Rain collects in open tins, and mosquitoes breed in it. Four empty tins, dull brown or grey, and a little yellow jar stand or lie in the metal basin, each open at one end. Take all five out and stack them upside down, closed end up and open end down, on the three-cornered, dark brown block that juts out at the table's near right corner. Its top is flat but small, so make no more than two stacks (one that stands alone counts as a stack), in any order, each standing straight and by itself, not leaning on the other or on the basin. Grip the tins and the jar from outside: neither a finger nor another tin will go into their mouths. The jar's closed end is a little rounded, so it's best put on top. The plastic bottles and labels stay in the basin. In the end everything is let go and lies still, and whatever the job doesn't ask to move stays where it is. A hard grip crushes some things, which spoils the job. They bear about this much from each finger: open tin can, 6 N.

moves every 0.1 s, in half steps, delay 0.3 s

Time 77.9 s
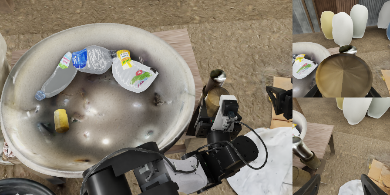C563 R585655344472550582594498533070 L542665334502512599600508497058

L503486515508494489500
L503488515508494489500
L504488513506494491500
L500490508505496493500
L501490504503498495500
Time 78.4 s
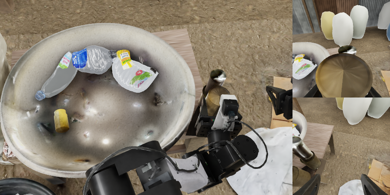C563 R585655344472550582594498533070 L543665335501511599600507498058

L500494502
hold
hold
hold
L503510496498500500500
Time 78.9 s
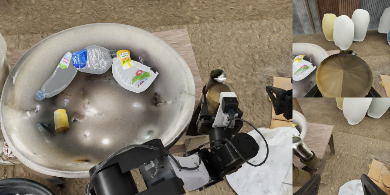C563 R585655344472550582594498533070 L543663336499508600600503500058

L504516493496500497500
L504516493
L504520493
L504522491
L504526491494502499500
L504524491
L504522491
